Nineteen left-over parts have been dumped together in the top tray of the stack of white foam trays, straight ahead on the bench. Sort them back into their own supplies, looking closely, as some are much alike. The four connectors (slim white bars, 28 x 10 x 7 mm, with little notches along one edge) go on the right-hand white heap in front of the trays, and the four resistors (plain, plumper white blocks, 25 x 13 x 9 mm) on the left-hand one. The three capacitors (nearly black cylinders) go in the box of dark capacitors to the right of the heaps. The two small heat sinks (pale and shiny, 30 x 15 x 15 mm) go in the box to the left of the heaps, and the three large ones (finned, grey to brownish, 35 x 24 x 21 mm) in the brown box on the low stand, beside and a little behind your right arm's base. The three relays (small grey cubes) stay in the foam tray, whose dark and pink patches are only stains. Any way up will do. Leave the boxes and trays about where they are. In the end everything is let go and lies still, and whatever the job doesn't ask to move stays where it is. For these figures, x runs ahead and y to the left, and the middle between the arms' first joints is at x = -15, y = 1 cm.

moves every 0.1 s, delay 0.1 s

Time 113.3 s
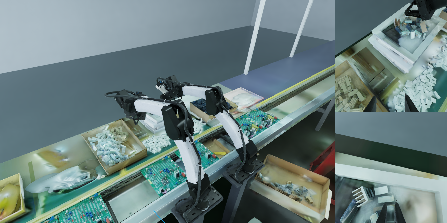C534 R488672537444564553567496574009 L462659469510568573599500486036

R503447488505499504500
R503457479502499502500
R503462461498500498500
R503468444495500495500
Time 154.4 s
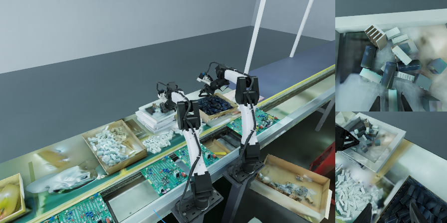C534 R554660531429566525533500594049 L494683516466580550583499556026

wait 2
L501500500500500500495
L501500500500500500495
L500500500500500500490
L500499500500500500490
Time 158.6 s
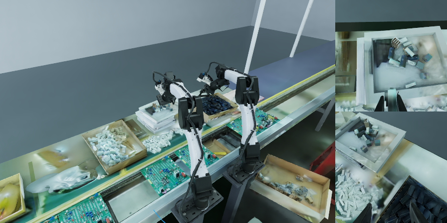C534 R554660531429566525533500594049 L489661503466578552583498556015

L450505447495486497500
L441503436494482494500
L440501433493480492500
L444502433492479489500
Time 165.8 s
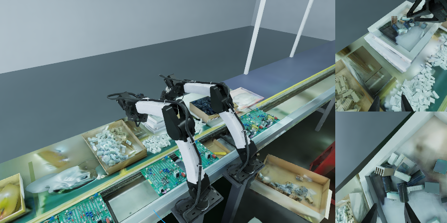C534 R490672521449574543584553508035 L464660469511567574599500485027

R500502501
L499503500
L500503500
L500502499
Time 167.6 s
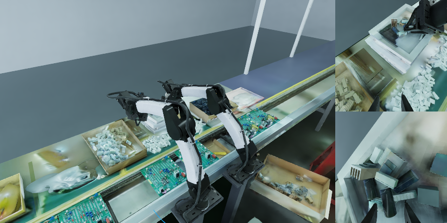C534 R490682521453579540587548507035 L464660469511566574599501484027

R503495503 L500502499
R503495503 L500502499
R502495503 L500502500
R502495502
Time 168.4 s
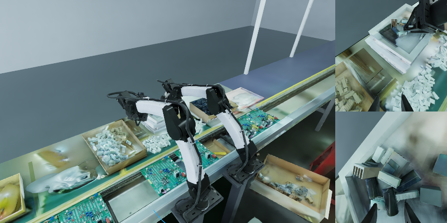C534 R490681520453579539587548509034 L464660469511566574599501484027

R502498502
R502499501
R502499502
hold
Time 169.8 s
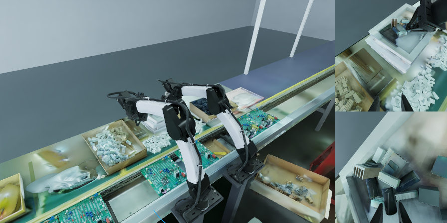C534 R490681521453579539587548509018 L464660469511567574599501485027

R500466500505500505493
R501450499507500507495
R501434498509500509495
R502435498509500509505
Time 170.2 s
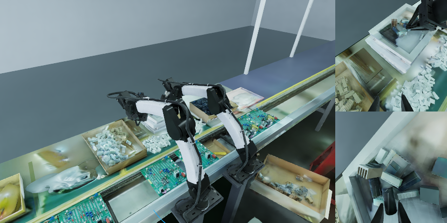C534 R490675521451577541586550510017 L464660469511567574599501485027

R502445497508500507500
R510462497507497503500
R517472498506495499500
R531478497509487492500
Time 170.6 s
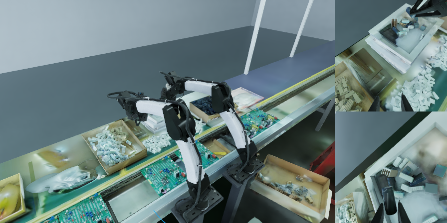C534 R491665521447572544584552515017 L464660469511567574599501485027

R540482496512481487500
R543486494514476484500
R541489493515473483500
R536491491514475484500
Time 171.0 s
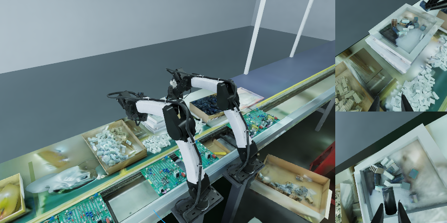C534 R505663522451576542586537534017 L464660469511567574599501485027

R532493491512477486500
R523494491509483490500
R517494491507488494500
R510493491504492497500
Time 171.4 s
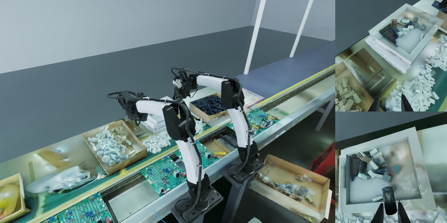C534 R513664522453579540583523552017 L464660469511567574599501485027

R505491491503495499500
R503489493502497501500
R502489493
R503489493
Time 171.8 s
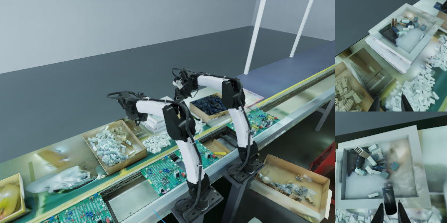C534 R514665522453579539581521555017 L464660469511567574599500485027

R503489493
R502490495
R501494497
hold
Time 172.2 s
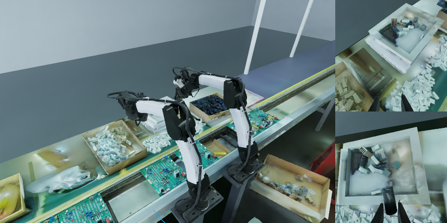C534 R515661520452578540580521556017 L464660469511567574599500485027

R500503500
R500502500
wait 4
R511499505500503500500
R522498510500505500500
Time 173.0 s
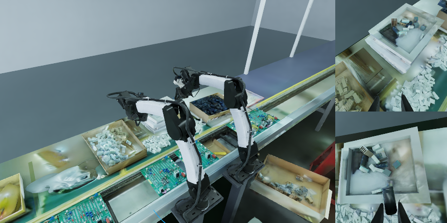C534 R515662520452578539580521555017 L464660469511567574599500485027

R547499520500511499500
R566498527500516498500
R578499531499519497500
R581501532498520496500
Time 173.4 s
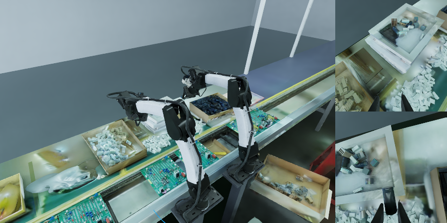C534 R535662528459579545588521542017 L464660469511567574599500485027

R581503530497521495500
R580504529496521494500
R580504531496521494500
R579503537497521494500
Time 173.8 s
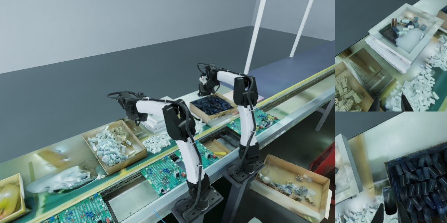C534 R563662537473583549596519520017 L464660469511567574599500485027

R570527535496519495500
R561551530494517495500
R537563520494511496500
R520567510494507497500
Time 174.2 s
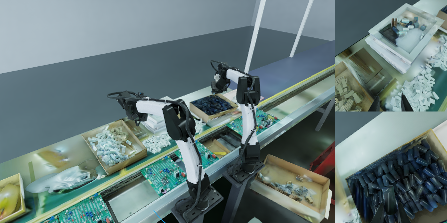C534 R584669548485583554599516503017 L464660469511567574599500485027

R508559501494504498500
R503551498494503498500
R500538498494503499500
R500531498495502499500
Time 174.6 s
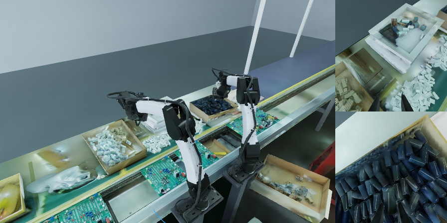C534 R586680549486584553599515501017 L464660469511567574599500485027

R500526499495502499500
R500523498495502498500
R500522498495502498500
R500522499495502499500
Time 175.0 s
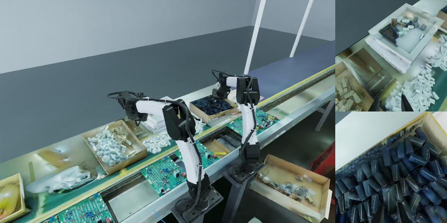C534 R586681549487584553599515501017 L464660469511567574599500485027

R501522499495502499500
R501518499496502499500
R501509499498502499500
hold
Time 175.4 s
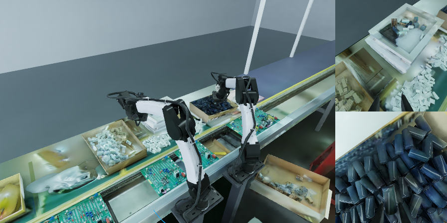C534 R587686549488586550599514498017 L464660469511567574599500485027

hold
hold
hold
hold
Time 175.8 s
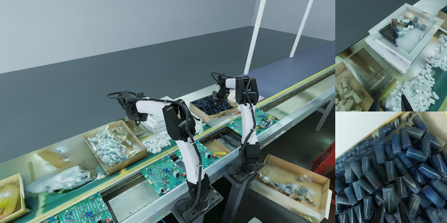C534 R587686549489586550599514497017 L464660469511567574599500485027

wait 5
R498500500500499500514
R499500500500499500512
R499499500500499500507
hold
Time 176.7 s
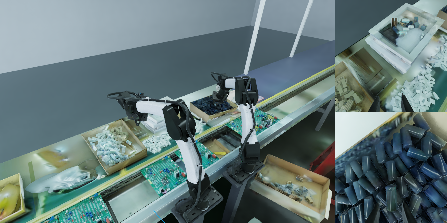C534 R587687549489586550599514497029 L464660469511567574599500485027

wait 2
R499486500
R499473500
R484447502505494500500
R470425505511488500500
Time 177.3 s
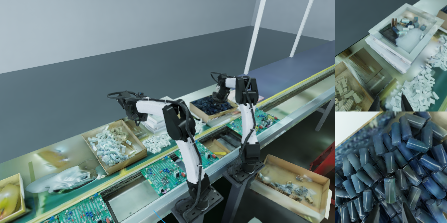C534 R586684546489589545599513497029 L464660469511567574599500485027

R445433500515478499495
R428443495518470499495
R417460491520465500500
R416478485518462500500
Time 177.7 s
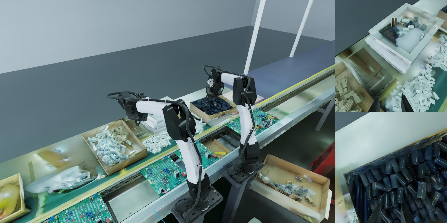C534 R565670546477582553596510525025 L464660469511567574599500485027

R419490480516461500500
R420491479516461500500
R418486479516461501500
R416486479516461502500
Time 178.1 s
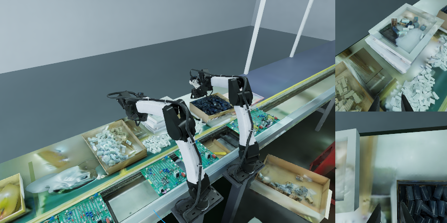C534 R537670540456574552579503562025 L464660469511567574599500485027

R416490481515463503500
R415494485514465503500
R419496487510471503500
R423493488508476503500
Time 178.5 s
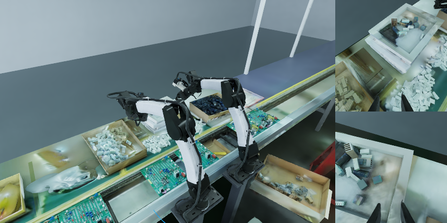C534 R510670533438567541551495586025 L464660469511567574599500485027

R437494490505483503500
R449496492504488503500
R468500496502492502500
R481504500501495502500
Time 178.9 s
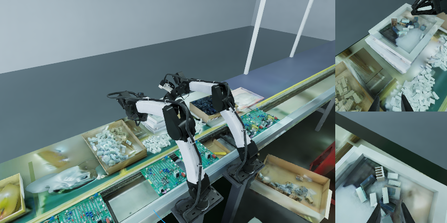C534 R491670529432565534538492592025 L464660469511567574599500485027

R491501502501497502500
R495498503
R495494503502498502500
R495494503502498502500
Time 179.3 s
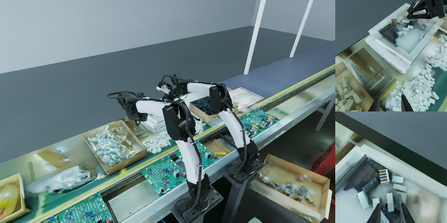C534 R491672529432565532537493593025 L464660469511567574599500485027

R495494503502498502500
R496496502
R498498501
hold
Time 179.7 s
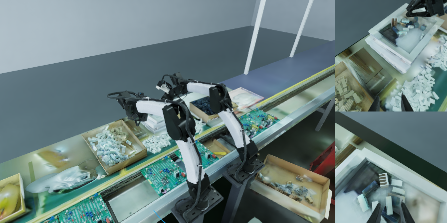C534 R489671530430564533536492593025 L464660469511567574599500485027

hold
hold
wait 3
R500509501498502498500
R499517502497503496500
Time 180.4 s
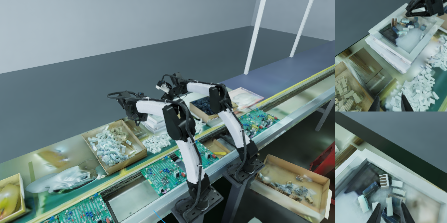C534 R489671530430563532535492593025 L464660469511567574599500485027

R500523502497504494500
R500524501497505494500
R501519500498505495500
R501513501498504496500
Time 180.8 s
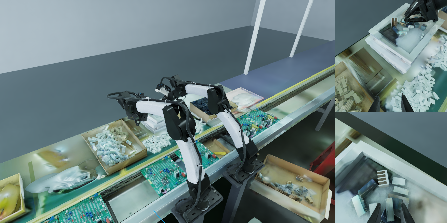C534 R489678530433568531536493593025 L464660469511567574599500485027

R502506501499504497500
R502502501499504498500
R501500501500503499500
R501499500500503499500
